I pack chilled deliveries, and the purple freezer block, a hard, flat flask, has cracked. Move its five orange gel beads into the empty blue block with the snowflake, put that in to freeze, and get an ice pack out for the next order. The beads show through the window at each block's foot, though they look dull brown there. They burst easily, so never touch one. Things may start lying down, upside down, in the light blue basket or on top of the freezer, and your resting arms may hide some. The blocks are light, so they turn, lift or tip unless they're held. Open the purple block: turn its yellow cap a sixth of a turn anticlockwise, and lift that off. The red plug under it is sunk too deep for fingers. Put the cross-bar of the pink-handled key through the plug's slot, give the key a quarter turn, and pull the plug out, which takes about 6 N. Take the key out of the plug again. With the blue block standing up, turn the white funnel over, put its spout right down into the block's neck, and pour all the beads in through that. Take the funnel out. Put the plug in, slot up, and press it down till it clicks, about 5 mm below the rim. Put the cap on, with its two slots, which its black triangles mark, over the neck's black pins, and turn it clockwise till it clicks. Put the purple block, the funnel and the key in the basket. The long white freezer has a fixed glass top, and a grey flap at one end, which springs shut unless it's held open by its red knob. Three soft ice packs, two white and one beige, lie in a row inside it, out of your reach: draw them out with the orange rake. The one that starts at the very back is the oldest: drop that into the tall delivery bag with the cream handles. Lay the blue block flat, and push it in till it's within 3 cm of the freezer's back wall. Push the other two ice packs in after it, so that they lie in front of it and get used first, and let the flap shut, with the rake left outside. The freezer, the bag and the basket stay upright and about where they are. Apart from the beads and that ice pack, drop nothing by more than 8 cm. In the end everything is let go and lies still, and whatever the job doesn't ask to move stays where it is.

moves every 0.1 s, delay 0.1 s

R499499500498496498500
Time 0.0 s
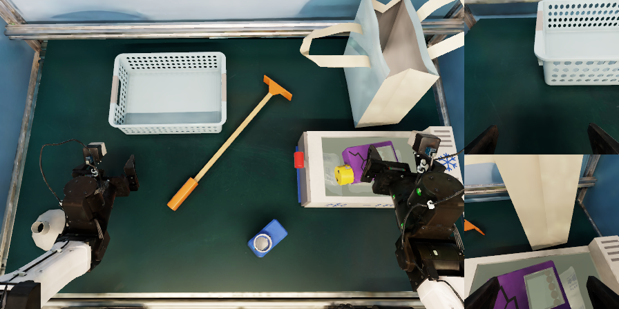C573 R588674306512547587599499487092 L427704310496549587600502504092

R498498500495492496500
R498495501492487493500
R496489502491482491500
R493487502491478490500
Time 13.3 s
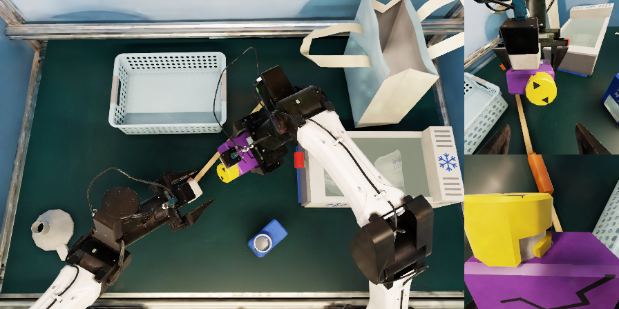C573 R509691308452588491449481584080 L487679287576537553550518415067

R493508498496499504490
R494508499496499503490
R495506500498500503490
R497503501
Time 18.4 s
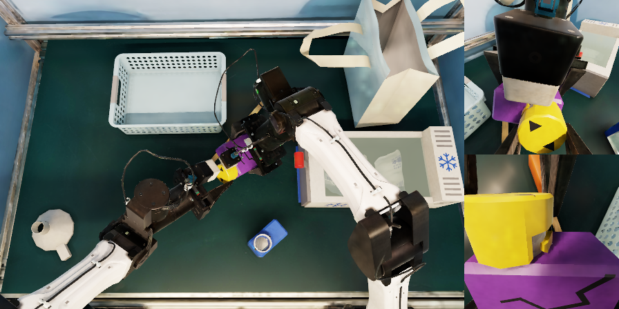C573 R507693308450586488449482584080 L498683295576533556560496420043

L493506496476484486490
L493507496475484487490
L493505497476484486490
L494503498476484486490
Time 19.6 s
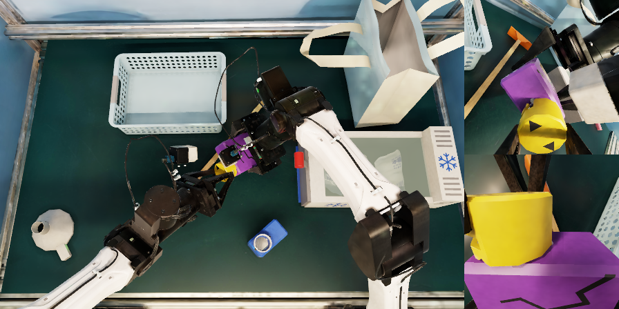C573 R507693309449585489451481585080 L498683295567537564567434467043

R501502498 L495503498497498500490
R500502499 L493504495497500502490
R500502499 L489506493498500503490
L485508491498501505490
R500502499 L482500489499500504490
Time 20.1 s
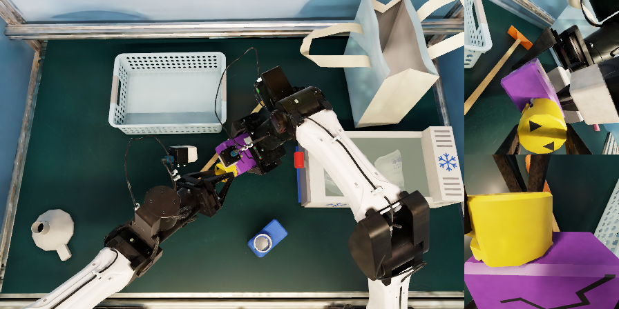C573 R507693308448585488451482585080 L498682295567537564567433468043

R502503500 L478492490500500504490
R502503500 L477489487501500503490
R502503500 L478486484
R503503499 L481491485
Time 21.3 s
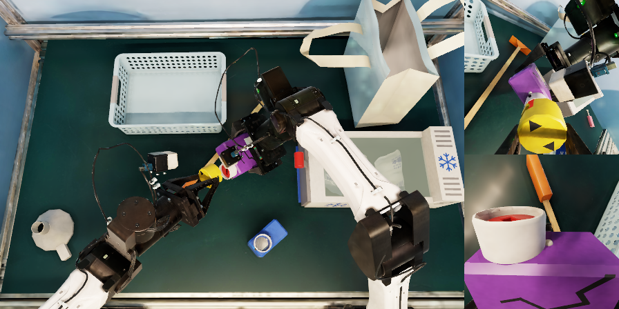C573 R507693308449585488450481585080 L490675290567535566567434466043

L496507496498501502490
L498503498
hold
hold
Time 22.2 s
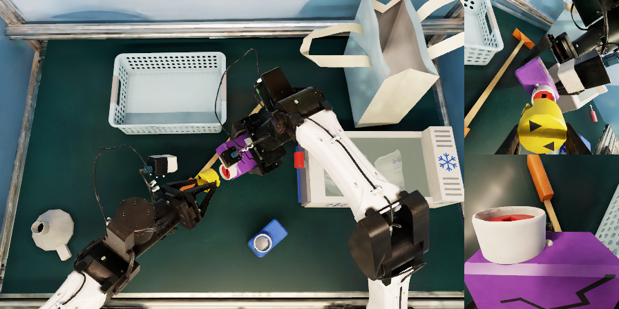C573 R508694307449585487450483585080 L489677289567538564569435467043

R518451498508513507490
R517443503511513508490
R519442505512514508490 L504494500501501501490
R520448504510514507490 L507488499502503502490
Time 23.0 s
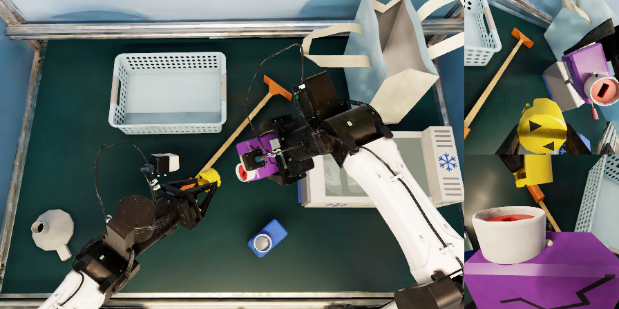C573 R519673302443582506470473592080 L490675289568540562570438464043

R528461485508515498490 L524489491501515511490
R529468478508514495490 L525494489500517513490
R526478478506512494490 L523499489499516513490
R529493477506508489490 L527499486499518512490
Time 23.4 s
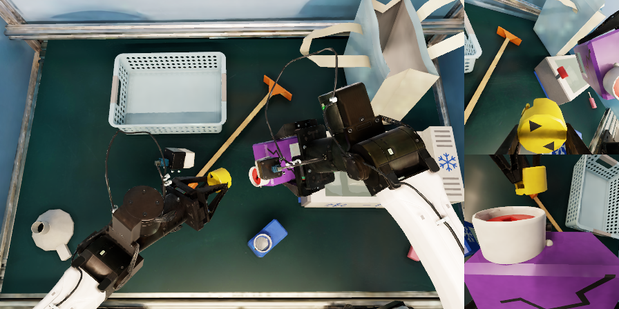C573 R527662295447583518481467593080 L496670287571544554569445454043

R529504477507504484490 L531499483498519512490
R526509480507502484490 L529500484498517511490
R530513486507500483490 L531497482498517509490
R535514493507499483490 L531496480497517508490
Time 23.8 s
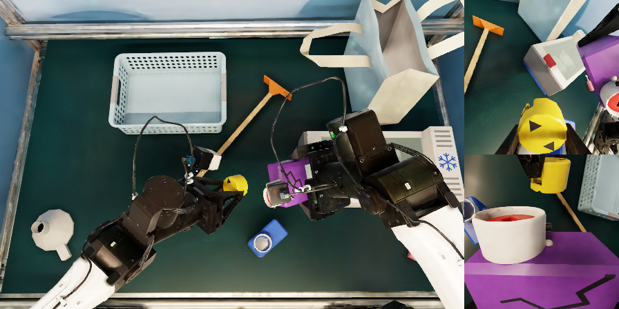C573 R534665286459589521480469593080 L504669283574552542566451443043

R538517495506499483490 L534495479496518507490
R541519503502500487490 L535494478496519507490
R542519511500501491490 L535494478496520507490
R538515516499502494490 L530496479497518507490
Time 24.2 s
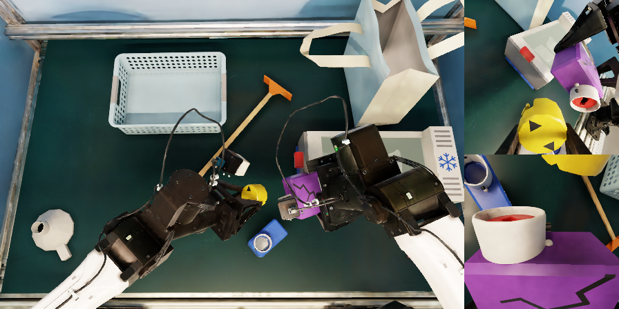C573 R544671283472594520474473593080 L513666278577557529559454434043

R536516519495503492490 L531500478497518509490
R536517520492504490490 L532504476498519510490
R530510519494504490490 L528506479498517509490
R534510514494503488490 L528511480500515512490
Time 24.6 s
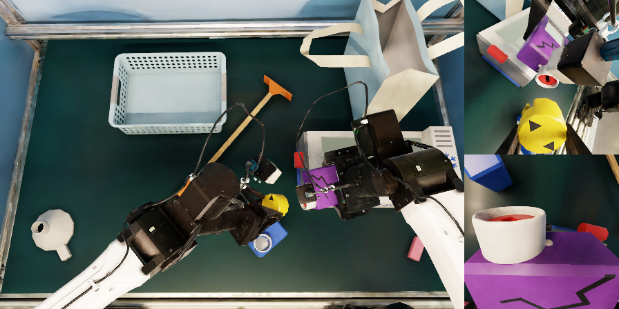C573 R555678288480597513478483596080 L523665273577562515550457425043

R536512508493502486490 L527514481501513514490
R535513504492502487490 L526513483502511513490
R538517510491502487490 L525517482503509514490
R539517515492502488490 L523521482503508516490
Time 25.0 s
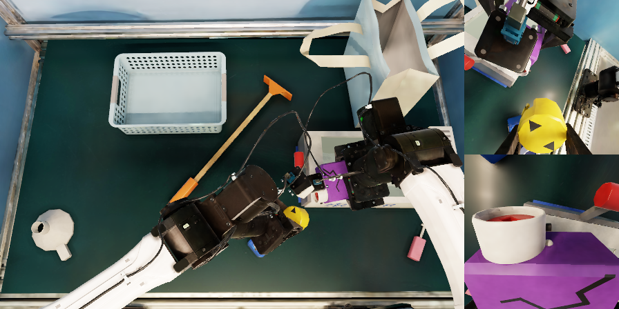C573 R564683291490599504480494598080 L532667268572569505543462418043

R538516519493502489490 L525520482504507516490
R531521518496502491490 L526524480505507518490
R524525517498501493490 L525529479506506520490
R517520514500500495490 L518526484506504518490
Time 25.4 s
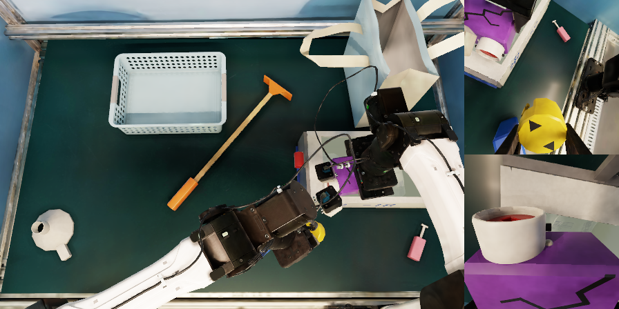C573 R573690295499600495483504598080 L541671261563578502539471413043

R512519511501500496490 L516532485507505520490
R509518506501500497490 L513536486508506522490
R508513503 L509529491507504518490
R507508503 L506537491505507520490
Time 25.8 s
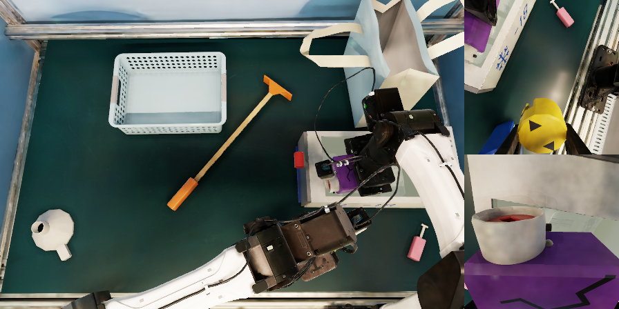C573 R574695297500600495483505599080 L549678256551586504537482409043

R506508503 L501543493504509522490
R504505503500500499490 L502549498503511523490
R502503502 L497557499503513524490
R502502502500500500490 L491551495502512522490
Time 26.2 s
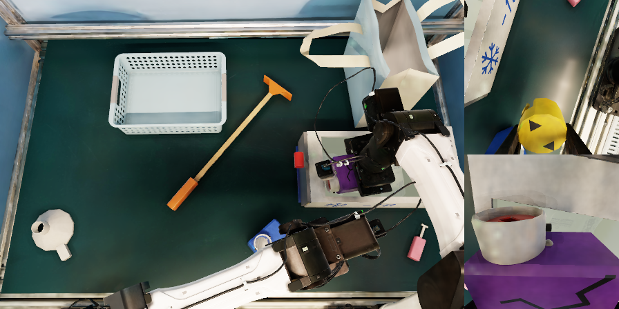C573 R574695297500600495483505598080 L552689256537593503531491405043

R503502502500500500514 L490547496501513520490
R503502502500500500513 L492544498501513517490
R503500502500500500512 L494547498501511513490
R503497501 L491552497500508512490
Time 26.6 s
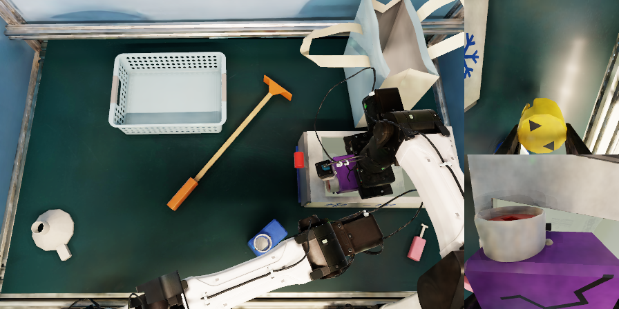C573 R574695297500600495483505598091 L552702256524597501521496402043

R503497501 L490543496500505510490
R503493501 L492537496500502508490
R502489501 L493532497500501506490
R502486501 L494526496500501506490
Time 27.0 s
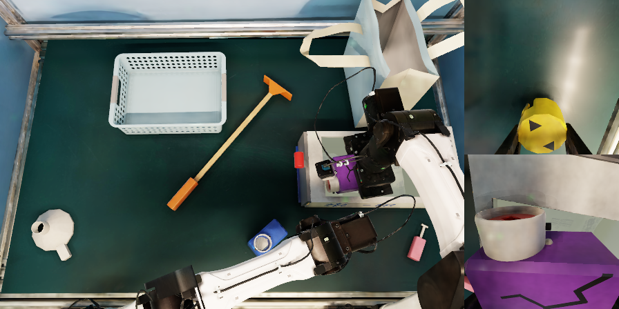C573 R574695298500600495483505598091 L550711256518598499516496401043

R503485500 L494521496500501506490
R503485499 L495517497500501505490
R503484498 L495516497500501505490
R503483498 L494516496500500505490
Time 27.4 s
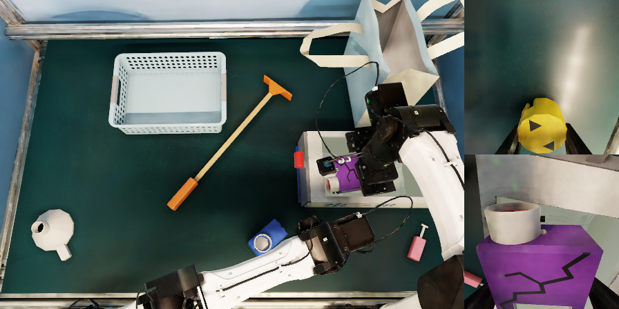C573 R574691299500600496483504599091 L550712256518598500516497401043

R503483498 L493516496499500506490
R503485497 L493516496499500506490
R503487497 L495512496499500505490
R503489497 L495510496499500504490
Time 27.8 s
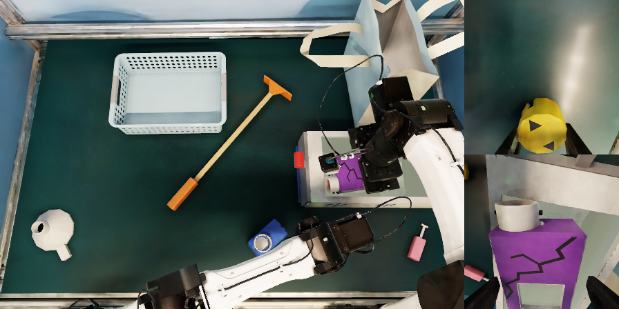C573 R574687299500600497483503599091 L550714256517599500516497401043

R503488498 L496509497499500504490
R503489499 L496509497499500503490
R503491499 L496509497499500503490
R503495499 L496509497499500503490
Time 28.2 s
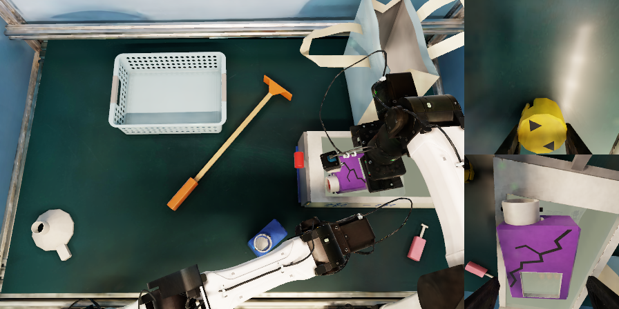C573 R574683299500600497483503599091 L550714256517599501516498401043

R503498498 L496509497498500503490
R503500498 L496509497498500503490
R503501499 L496509497
R503500500 L496509497
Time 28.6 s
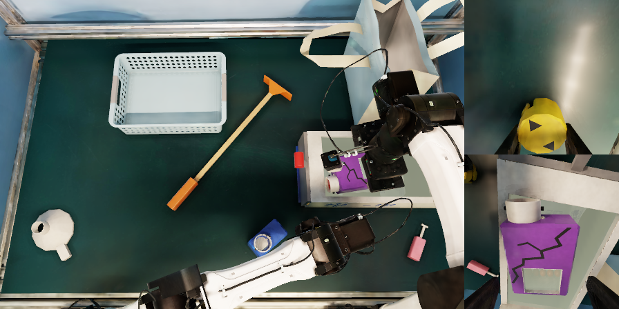C573 R574682299500600497483503599091 L550714256517599501516498401043

R503500500 L496509497
R502500500 L497509497
R502500499 L496509497
L496509497
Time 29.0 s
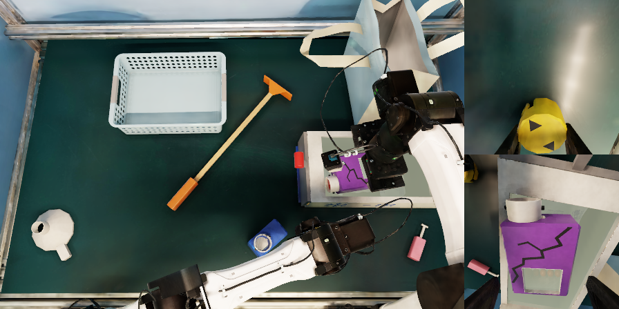C573 R574682299500600495483505598091 L550714256517599501516498401043

L497509497
L496509497
L496509497
L496509497
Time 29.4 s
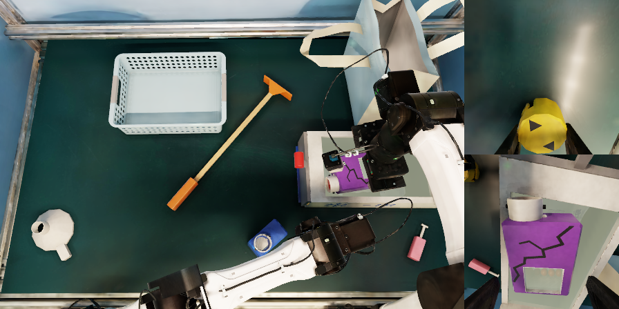C573 R575682299500600495483505598091 L550714256516599501516498401043

L496509497499500502526
L496509497499500502526
L496509497499500503524
hold
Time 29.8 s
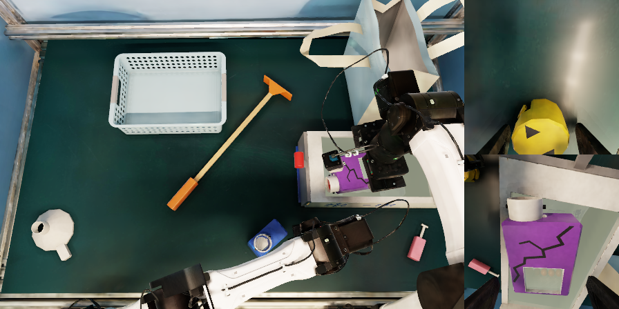C573 R575682299500600495483505598091 L549717255513599500516498401067

L501495501
L502495501
L502495501
L502495501
L502495501
L501480501500500498500
L500466502500500497500
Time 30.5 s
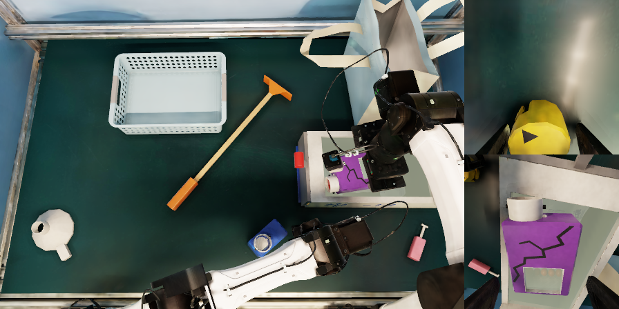C573 R575682299500600495483505598091 L549717255512599500515498401068

L496449506501500495500
L491435509502501494500
L479425512503503493496
L483431513504503492500
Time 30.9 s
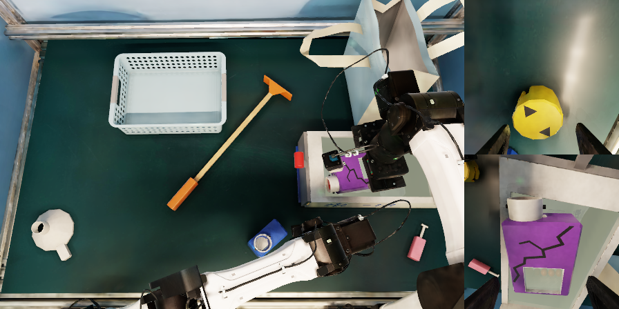C573 R575682299500600495483505598091 L546711255511599499515497401067

L477428516505505491500
L468433514505507492500
L458434513504509494500
L448436514503509494500
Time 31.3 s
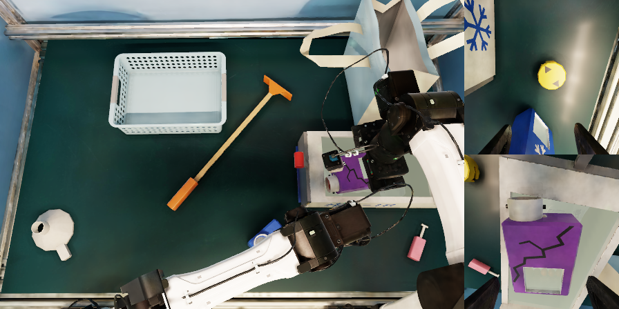C573 R575682299500600495483505598091 L540693259517599502512500401064

L443437515503509493500
L443454512501508496500
L447468510500507498500
L452481507499507500500
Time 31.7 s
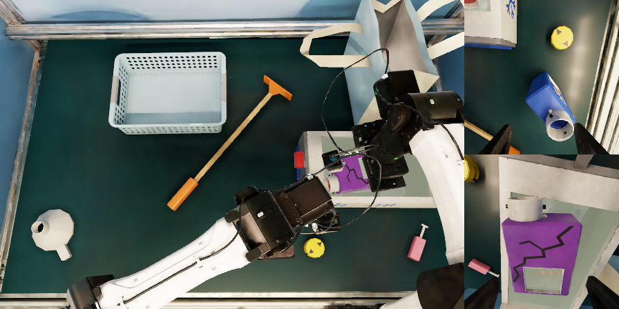C573 R575682299500600495483505598091 L523678265519598502507501400064

L466489503499506500500
L466492504498504501500
L464494506498502500500
L457496509498501501500
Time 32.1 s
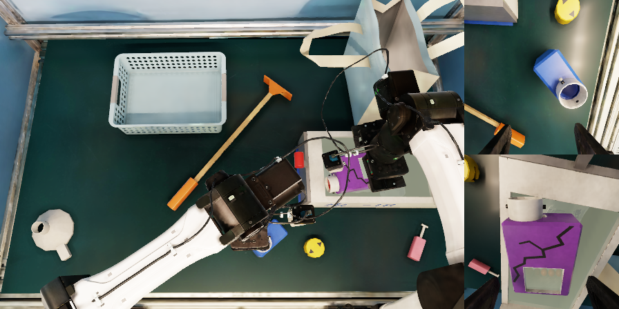C573 R575682299500600495483505598091 L512679268515599498505498400064

L465493507
L468493507500501500500
L467496507500500501500
L459501509499499503500
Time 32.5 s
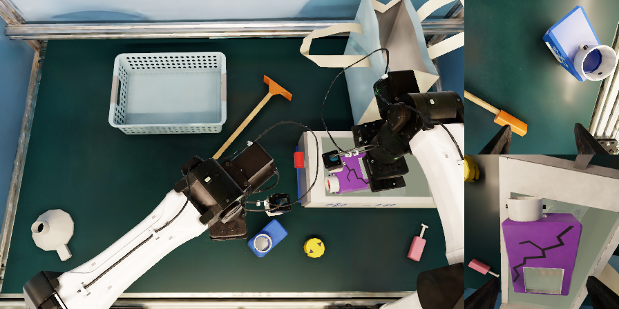C573 R575682299500600495483505598091 L501681272510599495507494400064

L463499509500498503500
L462497508501498503500
L461496508502499503500
L455498509501498504500
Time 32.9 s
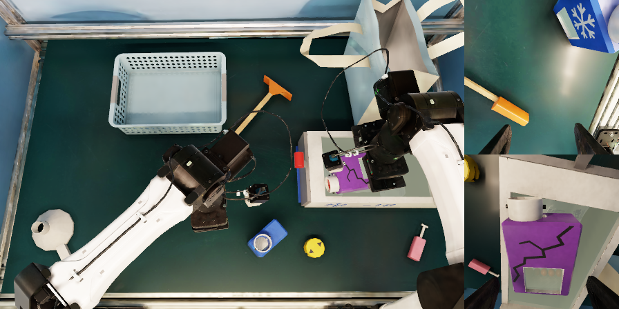C573 R575682299500600495483505598091 L491685276505599491512491401064

L460496509502498504500
L460495511504498504500
L460495512506499504500
L455495515507498505500
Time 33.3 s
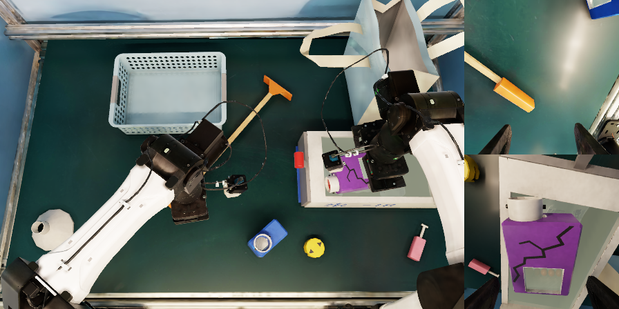C573 R575682299500600495483505598091 L479688280500599490517490402064

L463494514507498504500
L463494512508500505500
L461495510508501506500
L453496509507500508500
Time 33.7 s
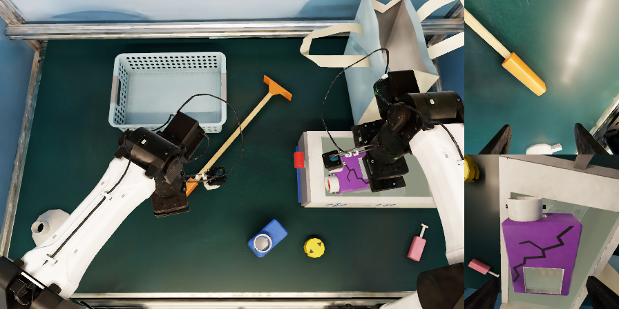C573 R575682299500600495483505598091 L468689283495599491521493403064

L461494509507500507500
L460495505506502508500
L459497500504503510500
L451499496502503512500
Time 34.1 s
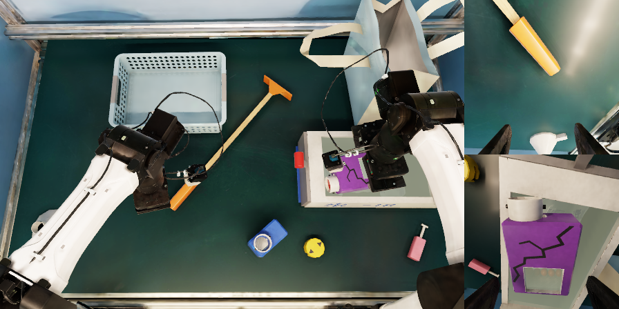C573 R575682299500600495483505598091 L456691285487599492523496403064

L460496497502503510500
L459495494501502510500
L458493491500502511500
L450493487499500513500
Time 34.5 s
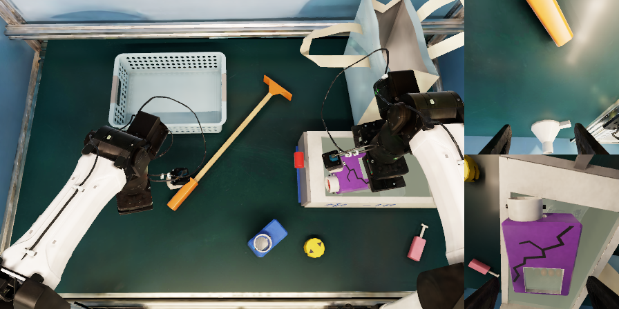C573 R575682299500600495483505598091 L445693284477597490523495403064

L457492488499500512500
L456490486498500512500
L455489484497499513500
L448489481496497515500
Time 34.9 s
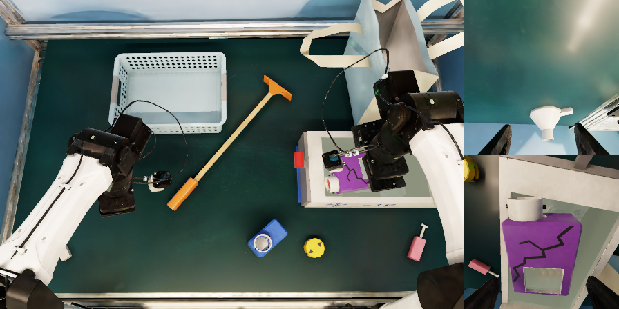C573 R575682299500600495483505598091 L433694283467594486526495404064

L456489482497498513500
L456487481497498513500
L455485479497497514500
L450484477496496515500
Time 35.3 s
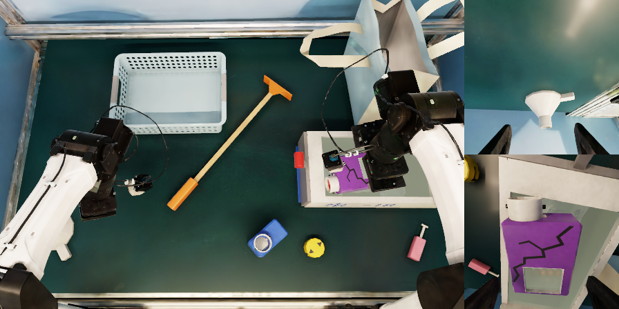C573 R575682299500600495483505598091 L421694280458589481532494405064

L457485479496497513500
L461488482497497512500
L466490484499498511500
L468492485500498510500
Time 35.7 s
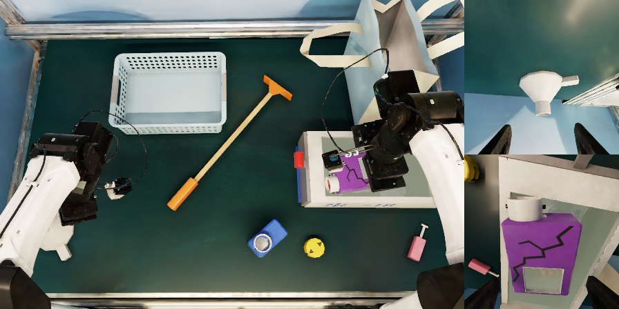C573 R575682299500600495483505598091 L409693276450583474539495408064

L472493488501499509500
L476492492503500508500
L480492494503500507500
L483493494503501506500
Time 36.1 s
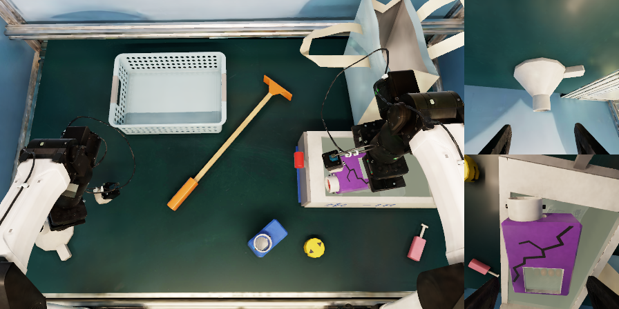C573 R575682299500600495483505598091 L402694273446579471542495409064

L486495494502501505500
L487497493502502504500
L488497493502502504500
L488497492502502504500
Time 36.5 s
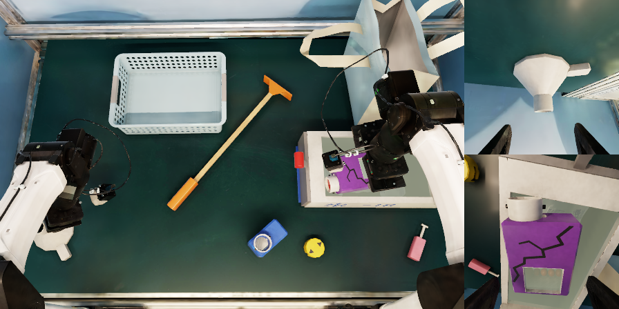C573 R575682299500600495483505598091 L399695272445578471542496409064

L490494494502502504500
L492492495502501503500
L493491496502501503500
L494491496502501503500
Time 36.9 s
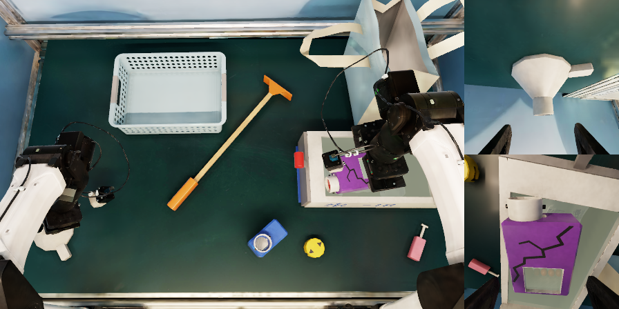C573 R575682299500600495483505598091 L398696272444578471542496409064

L494491496502501503500
L494491496502501503500
L495492496502501503500
L496495497
L498498498
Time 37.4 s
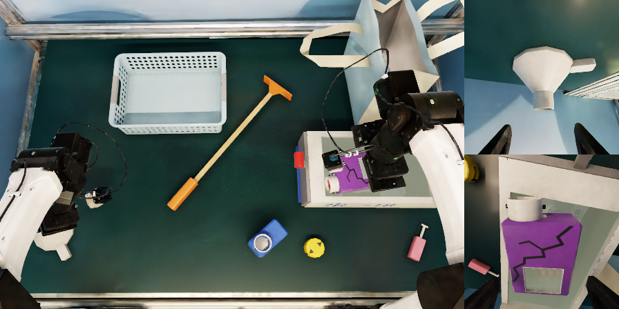C573 R575682299500600495483505598091 L397694271442577473541499409064

hold
hold
hold
hold
